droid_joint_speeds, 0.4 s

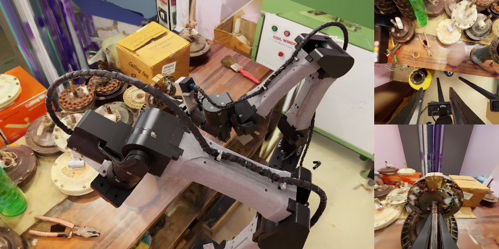R joints 49 83 36 35 62 6, 342 -65 227, 97 -23 -9, -22 -97 6, 12. L joints 13 77 97 -83 8 13, 276 271 310, 46 -3 -89, -3 -100 2, 47. Camera -11 487 879, 31 -57 -76, -87 -48 0

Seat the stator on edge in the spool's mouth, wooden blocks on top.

[0.00, 0.00, 0.00, 0.00, 0.01, 0.01, 1.00, 0.00, 0.00, 0.00, 0.00, 0.00, 0.00, 0.50]
